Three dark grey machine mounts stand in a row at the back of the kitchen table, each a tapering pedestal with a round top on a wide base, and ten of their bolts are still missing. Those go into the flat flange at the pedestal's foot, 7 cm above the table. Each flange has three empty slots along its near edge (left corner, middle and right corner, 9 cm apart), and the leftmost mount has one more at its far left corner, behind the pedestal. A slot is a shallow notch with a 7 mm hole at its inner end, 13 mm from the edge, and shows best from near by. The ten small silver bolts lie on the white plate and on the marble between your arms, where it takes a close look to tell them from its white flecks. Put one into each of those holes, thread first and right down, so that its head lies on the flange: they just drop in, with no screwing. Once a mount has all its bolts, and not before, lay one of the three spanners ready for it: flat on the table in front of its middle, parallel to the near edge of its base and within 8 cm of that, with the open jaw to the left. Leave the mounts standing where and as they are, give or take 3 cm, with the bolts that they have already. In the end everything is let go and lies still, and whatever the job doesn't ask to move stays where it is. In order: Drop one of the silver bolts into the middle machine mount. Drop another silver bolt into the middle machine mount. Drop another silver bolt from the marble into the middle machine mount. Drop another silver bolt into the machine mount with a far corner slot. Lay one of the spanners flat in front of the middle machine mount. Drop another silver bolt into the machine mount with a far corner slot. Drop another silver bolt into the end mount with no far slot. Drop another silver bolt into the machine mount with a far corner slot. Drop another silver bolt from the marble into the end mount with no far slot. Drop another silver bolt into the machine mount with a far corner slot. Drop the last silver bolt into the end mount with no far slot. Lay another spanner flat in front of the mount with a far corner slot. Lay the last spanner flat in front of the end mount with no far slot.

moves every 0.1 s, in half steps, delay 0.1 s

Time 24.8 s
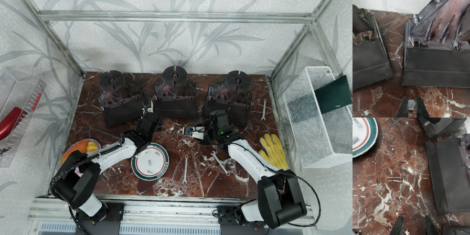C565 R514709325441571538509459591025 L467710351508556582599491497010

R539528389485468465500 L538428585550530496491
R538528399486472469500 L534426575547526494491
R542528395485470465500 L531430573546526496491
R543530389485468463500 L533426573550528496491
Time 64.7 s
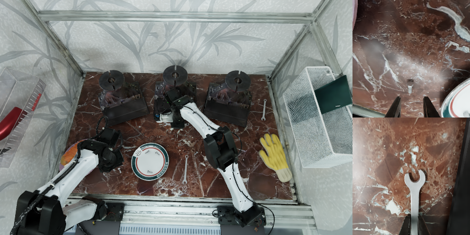C565 R492733347482598508502492600020 L425724291500600500588500548027

R504498494498500496506 L496548494
R507492492498500496506 L498544500
R506492494 L500534504
R506486494 L500528502
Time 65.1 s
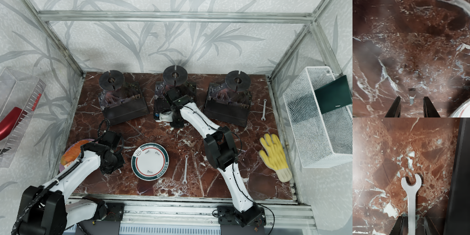C565 R492733347482598508502492600025 L424730290500600499587501548027

R506480494 L500522502
R506474494 L498520498
R508468495 L496522494
R508462497 L497522492
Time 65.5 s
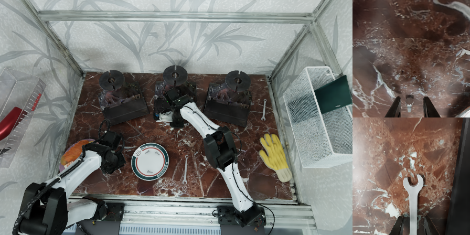C565 R492733346482598506502494600025 L425731291500600501587500548027

R506456500 L497522492
R506456504504500496500 L497520492
R506462506506500496500 L496516494
R506468504504500496500 L497514492
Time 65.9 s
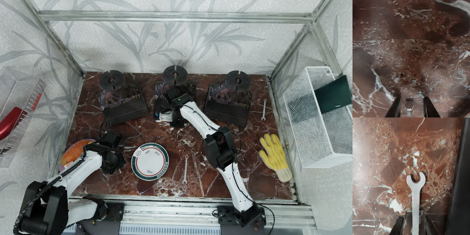C565 R492730346482598505502495600025 L425732291500600501587500549027

R508474503504500496500 L497514492
R506472504506500496500 L497514492
R506472506506500496500 L497510492
R506472506506500496500 L498506496
